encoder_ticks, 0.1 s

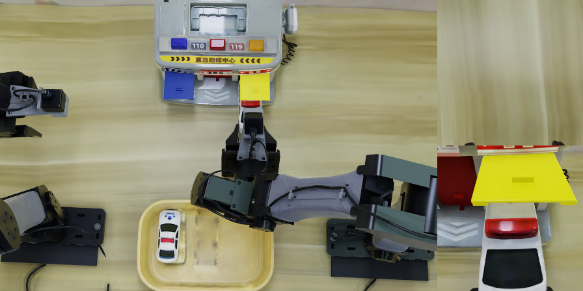R joints 80 95 39 -14 61 67, 188 -57 60, 88 1 -47, 2 -100 2, 42. L joints 21 74 60 -84 21 113, 173 319 137, -1 -38 -93, -100 0 1, 55. Camera -87 -10 1053, 24 1 -97, 4 -100 0
2959,3131,2495,1889,2741,2808,42,2289,2887,2727,1090,2286,3335,55

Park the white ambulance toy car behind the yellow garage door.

2937,3135,2473,1953,2734,2775,0,2289,2887,2727,1090,2286,3335,55
